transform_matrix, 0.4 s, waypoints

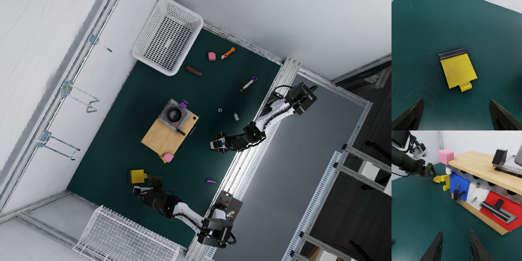R 223 29 156, 75 56 -35, 60 -80 1, 36. L 404 354 66, 70 3 -71, 19 -97 14, 91. Camera 286 43 1378, 2 -4 -100, -89 -46 0
right matrix: 0.278 0.603 0.748 0.223 0.219 -0.798 0.562 0.029 0.935 0.007 -0.354 0.156; gripper: 0.036
left matrix: 0.688 0.190 0.700 0.404 0.237 -0.971 0.030 0.354 0.686 0.145 -0.713 0.066; gripper: 0.091

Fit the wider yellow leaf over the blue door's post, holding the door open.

right matrix: 0.278 0.603 0.748 0.223 0.218 -0.798 0.562 0.029 0.935 0.007 -0.353 0.156
left matrix: 0.744 0.517 0.422 0.458 0.446 -0.856 0.262 0.349 0.497 -0.007 -0.868 0.038; gripper: 0.092
